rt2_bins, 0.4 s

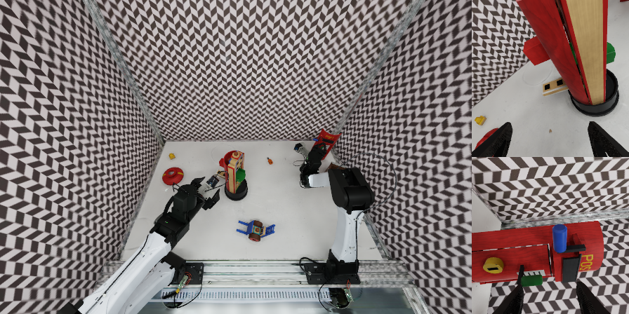R 545 -392 145, 76 -65 3, -5 -1 100, 54. L 292 180 193, 85 -33 -42, -50 -76 -41, 77. Camera -44 66 797, 63 1 -78, 0 -100 -1

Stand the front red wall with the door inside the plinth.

0 134 123 128 129 129 128 105 128 128 128 128 128 128 38
